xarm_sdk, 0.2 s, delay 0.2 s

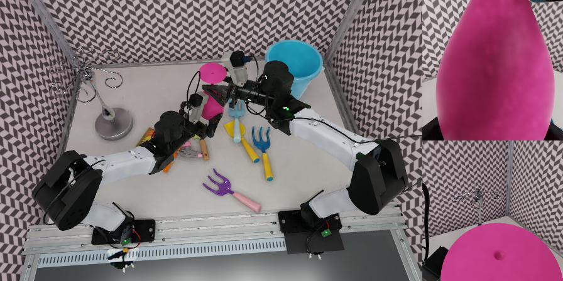R 335 1 334, 42 91 -2, 91 -42 -2, 60. L 326 4 208, 73 -67 -14, -68 -73 1, 81. Camera -154 23 874, 48 -2 -88, -6 -100 -1
right.set_servo_cartesian([335.2, 0.7, 334.3, -131.4, -88.3, 16.4])
right.set_gripper_position(548)
left.set_servo_cartesian([326.1, 4.4, 208.3, 174.3, -81.7, -37.1])
left.set_gripper_position(739)

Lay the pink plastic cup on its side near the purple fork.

right.set_servo_cartesian([335.4, 0.8, 336.9, -137.8, -88.8, 22.8])
right.set_gripper_position(546)
left.set_servo_cartesian([326.3, 4.2, 214.7, 177.0, -83.1, -39.8])
left.set_gripper_position(646)
